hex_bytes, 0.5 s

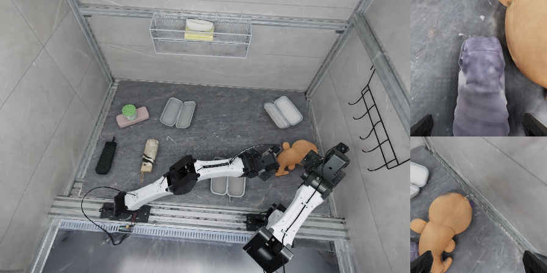R 471 784 344, 53 65 54, 72 -1 -70, 93. L 278 945 423, 39 77 51, 67 15 -72, 93. Camera 985, 2 86 51, 100 -2 0

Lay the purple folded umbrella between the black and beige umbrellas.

80080080080080080000380B7FF7FD7F980D801012
